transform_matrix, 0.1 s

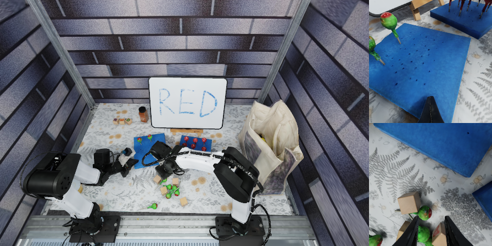R 220 22 65, 18 27 -95, 65 -76 -9, 36. L 293 181 30, 55 -67 -50, -79 -61 -5, 0. Camera -142 -76 873, 64 0 -77, 0 -100 0
right matrix: 0.740 0.647 0.183 0.220 0.597 -0.757 0.266 0.022 0.310 -0.088 -0.947 0.065; gripper: 0.036
left matrix: 0.269 -0.794 0.546 0.293 -0.422 -0.607 -0.674 0.181 0.866 -0.049 -0.498 0.030; gripper: 0.000

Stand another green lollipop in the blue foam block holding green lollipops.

right matrix: 0.769 0.629 0.110 0.202 0.594 -0.768 0.239 0.016 0.235 -0.119 -0.965 0.068; gripper: 0.035
left matrix: 0.332 -0.790 0.516 0.283 -0.428 -0.613 -0.664 0.183 0.841 -0.001 -0.542 0.019
